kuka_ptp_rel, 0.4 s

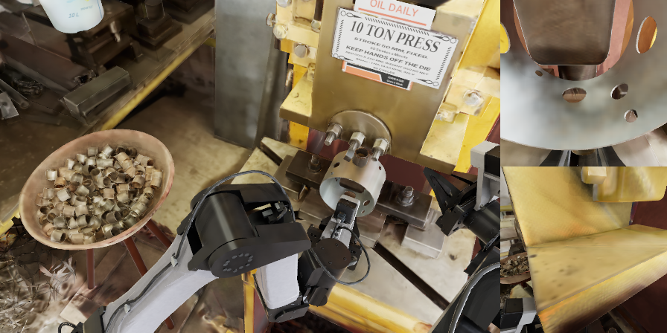R joints -18 106 57 45 -77 -4, 444 -157 225, 52 86 0, 86 -52 -2, 0. L joints -43 133 49 75 -43 -7, 430 -49 44, 99 0 -12, 0 -100 -1, 25. Camera -87 -100 757, 59 30 -76, 45 -89 0

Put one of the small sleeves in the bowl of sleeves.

R: PTP_REL {A1 0.00, A2 0.00, A3 0.00, A4 -0.05, A5 0.00, A6 0.00}
L: PTP_REL {A1 -6.22, A2 -10.31, A3 -10.79, A4 -4.85, A5 -7.05, A6 -4.21}
L: GRIP(10.5)
